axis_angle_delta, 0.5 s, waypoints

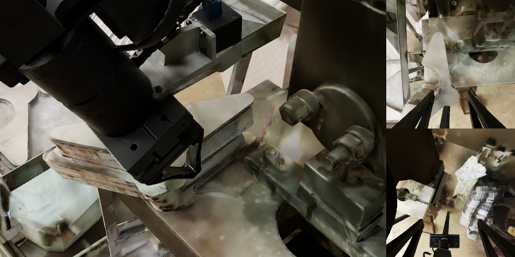R 279 -352 303, 47 1 -88, 1 -100 -1, 93. L 269 139 91, 45 -21 -87, -43 -90 0, 57. Camera -26 -47 460, 62 34 -70, 49 -87 0

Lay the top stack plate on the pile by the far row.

right position: 0.0 0.0 0.0
left position: 0.0 0.0 -0.2; rotation: 0.38 0.24 -0.89 0.5; gripper: 4.9
